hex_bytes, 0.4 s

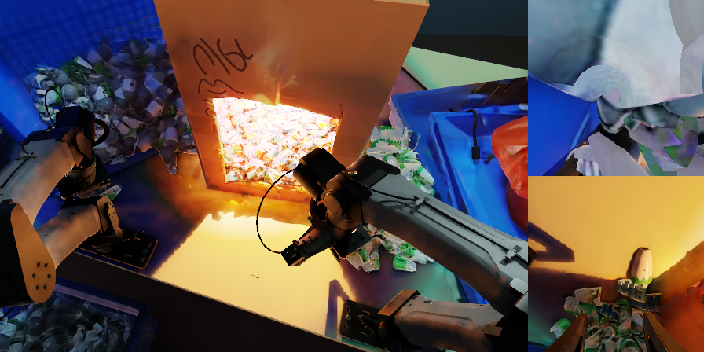R 140 651 223, 6 100 4, -51 0 86, 52. L -426 705 366, -42 90 12, 74 26 62, 51. Camera 1107, 0 87 49, 100 0 0

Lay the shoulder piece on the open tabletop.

8008008008008008007007FF8067FF80A80C804CD4
